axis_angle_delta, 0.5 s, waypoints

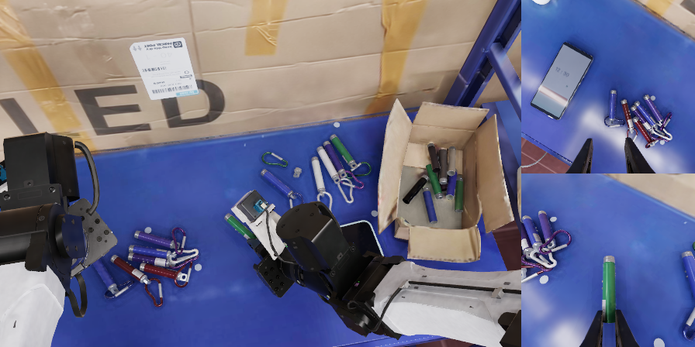R 321 18 37, 61 46 -65, 60 -80 0, 13. L 312 259 156, 35 21 -91, 50 -87 -1, 32. Camera 56 65 748, 47 -9 -88, -20 -98 0

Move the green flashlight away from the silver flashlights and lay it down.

right position: -0.3 -0.1 -1.5; rotation: -0.60 0.80 0.05 2.1; gripper: 0.0
left position: 0.0 0.0 0.0; gripper: 3.2
